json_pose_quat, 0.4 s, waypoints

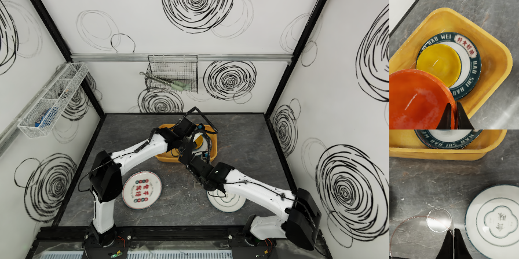R 205 -102 134, 43 11 -90, 5 -99 -9, 5. L 384 -44 157, 49 -29 -82, -73 -65 -21, 6. Camera -133 -57 883, 65 -1 -76, -1 -100 1
{"right": {"position": [0.205, -0.102, 0.134], "rotation": [0.051, -0.974, -0.014, -0.222], "gripper": 0.005}, "left": {"position": [0.384, -0.044, 0.157], "rotation": [0.024, 0.857, -0.420, 0.298], "gripper": 0.006}}

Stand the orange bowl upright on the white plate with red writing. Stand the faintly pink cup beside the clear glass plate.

{"right": {"position": [0.186, -0.275, 0.136], "rotation": [0.010, -0.973, 0.132, -0.189], "gripper": 0.000}, "left": {"position": [0.270, 0.060, 0.164], "rotation": [0.011, 0.898, -0.340, 0.280], "gripper": 0.000}}
